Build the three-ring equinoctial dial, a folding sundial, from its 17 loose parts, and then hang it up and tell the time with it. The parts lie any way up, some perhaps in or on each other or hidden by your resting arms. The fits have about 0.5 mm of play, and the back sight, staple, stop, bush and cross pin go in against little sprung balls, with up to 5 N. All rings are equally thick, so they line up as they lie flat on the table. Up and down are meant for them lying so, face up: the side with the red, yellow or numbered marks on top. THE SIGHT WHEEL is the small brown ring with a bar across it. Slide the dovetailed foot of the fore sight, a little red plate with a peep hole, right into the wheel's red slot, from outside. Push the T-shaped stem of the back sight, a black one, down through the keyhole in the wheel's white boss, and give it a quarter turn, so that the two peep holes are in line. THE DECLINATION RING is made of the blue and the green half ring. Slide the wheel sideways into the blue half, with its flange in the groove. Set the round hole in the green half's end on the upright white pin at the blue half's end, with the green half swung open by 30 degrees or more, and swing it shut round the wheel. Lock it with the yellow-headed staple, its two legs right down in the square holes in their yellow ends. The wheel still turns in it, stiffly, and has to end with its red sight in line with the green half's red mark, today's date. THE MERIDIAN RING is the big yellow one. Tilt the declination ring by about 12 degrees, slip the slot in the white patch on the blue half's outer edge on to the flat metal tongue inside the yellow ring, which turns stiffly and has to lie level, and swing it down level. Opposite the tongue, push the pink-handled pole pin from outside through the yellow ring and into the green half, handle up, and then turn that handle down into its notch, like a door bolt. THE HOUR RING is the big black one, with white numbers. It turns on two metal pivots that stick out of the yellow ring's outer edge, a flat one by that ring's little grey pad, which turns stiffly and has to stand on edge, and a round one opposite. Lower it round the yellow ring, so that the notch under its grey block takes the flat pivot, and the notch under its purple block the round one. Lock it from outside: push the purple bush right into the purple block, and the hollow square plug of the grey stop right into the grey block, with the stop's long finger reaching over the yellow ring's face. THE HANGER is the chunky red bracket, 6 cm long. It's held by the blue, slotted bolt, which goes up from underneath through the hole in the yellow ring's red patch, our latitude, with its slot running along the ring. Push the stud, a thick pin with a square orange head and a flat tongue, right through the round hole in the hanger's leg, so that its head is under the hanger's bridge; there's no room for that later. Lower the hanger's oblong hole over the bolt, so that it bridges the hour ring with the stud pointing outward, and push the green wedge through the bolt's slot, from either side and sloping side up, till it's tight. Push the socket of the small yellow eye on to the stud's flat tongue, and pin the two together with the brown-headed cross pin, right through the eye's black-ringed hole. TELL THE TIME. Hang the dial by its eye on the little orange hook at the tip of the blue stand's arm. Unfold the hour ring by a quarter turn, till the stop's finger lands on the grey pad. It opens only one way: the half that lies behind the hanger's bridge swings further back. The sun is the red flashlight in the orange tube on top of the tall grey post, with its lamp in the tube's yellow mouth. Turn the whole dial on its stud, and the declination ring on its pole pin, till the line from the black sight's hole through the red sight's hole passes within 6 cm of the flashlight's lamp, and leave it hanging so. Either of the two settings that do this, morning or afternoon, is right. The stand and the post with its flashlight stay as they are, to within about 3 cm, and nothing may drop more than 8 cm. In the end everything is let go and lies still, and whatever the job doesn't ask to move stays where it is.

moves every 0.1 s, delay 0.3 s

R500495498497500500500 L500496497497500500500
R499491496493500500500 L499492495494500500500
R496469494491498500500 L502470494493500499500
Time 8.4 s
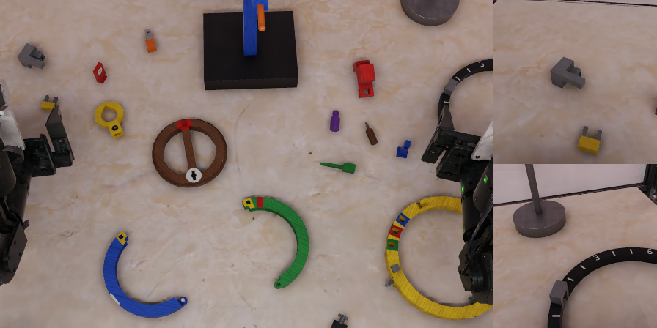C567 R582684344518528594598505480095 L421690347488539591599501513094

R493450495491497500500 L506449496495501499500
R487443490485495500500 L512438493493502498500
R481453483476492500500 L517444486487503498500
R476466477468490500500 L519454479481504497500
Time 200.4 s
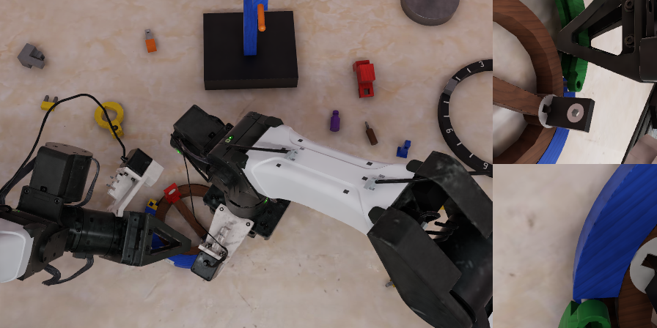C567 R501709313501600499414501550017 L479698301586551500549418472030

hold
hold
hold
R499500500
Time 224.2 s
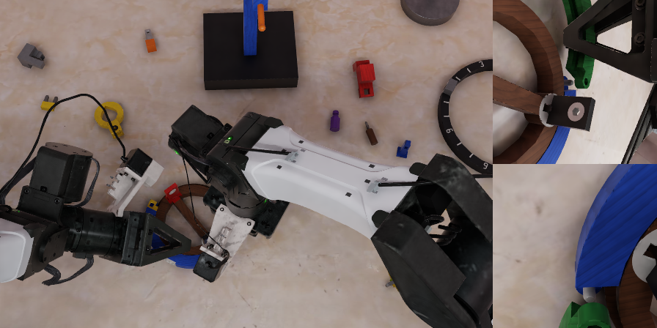C567 R501707313503600502412501548017 L479698301586551500549418472030

R502505500
R502505500499502499490
R502504499
R502504499
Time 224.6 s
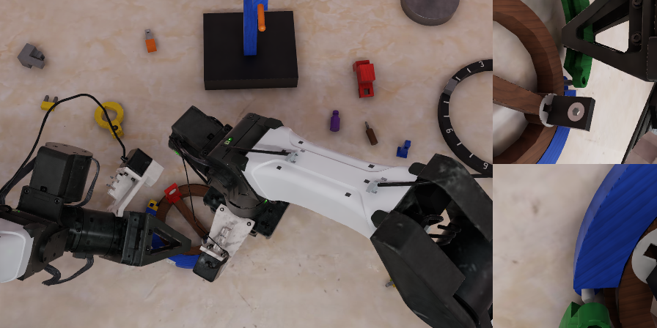C567 R501707313503600503413501549017 L479698301586551500549418472030

R502504499499502499490
R502503499
R502501499
hold
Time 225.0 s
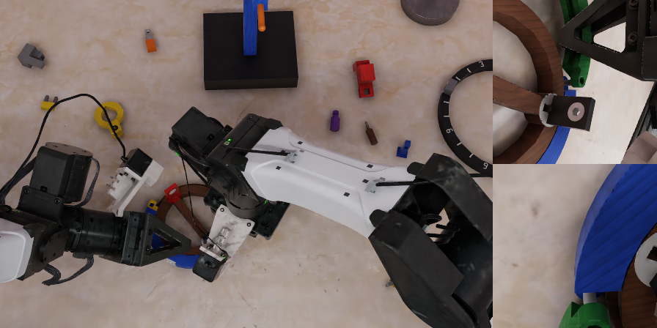C567 R502708313504600503413502550017 L479698301586551500549418472030

R501500499
R500500499500499500490
hold
hold
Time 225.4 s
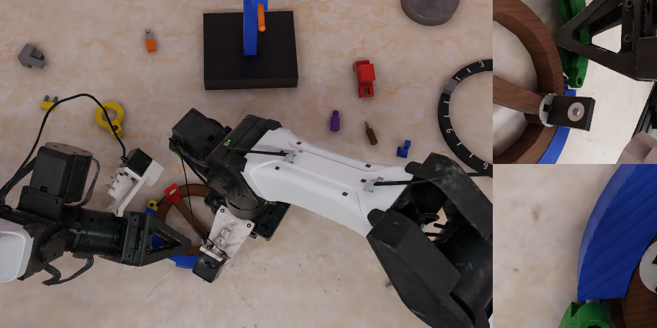C567 R502709313504600502414502551017 L479698301586551500549418472030

R499499499500498500490
hold
R499499499500497500490
R498499499500496500490
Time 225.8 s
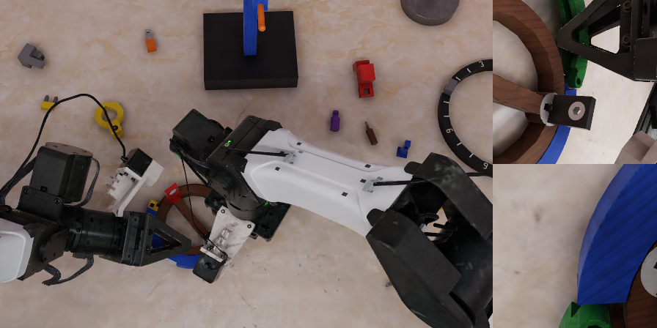C567 R502709313504600502414503551017 L479698301586551500549418472030

R498498499500496500490
R498498500500497500490
R498498500
R498499501500498500490
R498499501
R498499501
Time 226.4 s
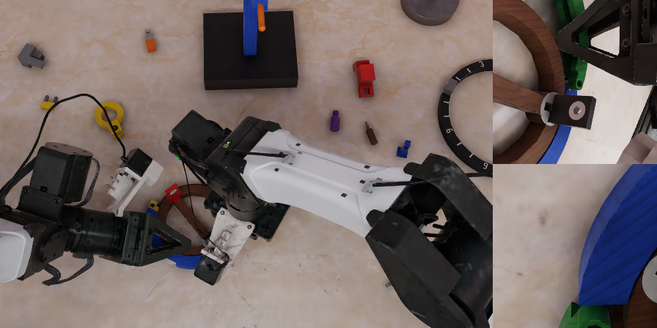C567 R502709313504600502413503548017 L479698301586551500549418472030

R497499501500498500490
R497499501
R498499501500500500490
hold
